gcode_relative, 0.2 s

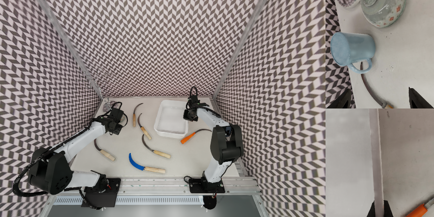R 419 -242 108, 35 8 -94, -20 -97 -15, 7. L 326 310 135, 40 45 -80, -16 -82 -55, 72. Camera -42 -58 798, 63 1 -78, 0 -100 -1

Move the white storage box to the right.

T1 G91 G1 X3.9 Y17.5 Z-11.3 A-0.8 B0.0 C6.6 S0.0
T2 G91 G1 X-11.8 Y6.0 Z-1.0 A-3.3 B-1.4 C5.6 S66.4
